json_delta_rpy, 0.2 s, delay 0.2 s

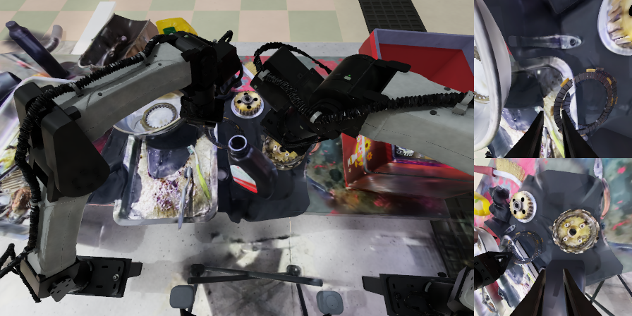R 319 -50 156, 39 13 -91, -50 -80 -33, 25. L 391 144 77, 11 14 -99, -5 -99 -14, 26. Camera 61 19 572, 42 5 -91, 5 -100 -3

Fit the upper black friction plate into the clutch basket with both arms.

{"left": {"position": {"x": 2.0, "y": -2.6, "z": -1.4}, "rotation": {"roll": -1.3, "pitch": 0.6, "yaw": -0.7}, "grip": 0.26}}
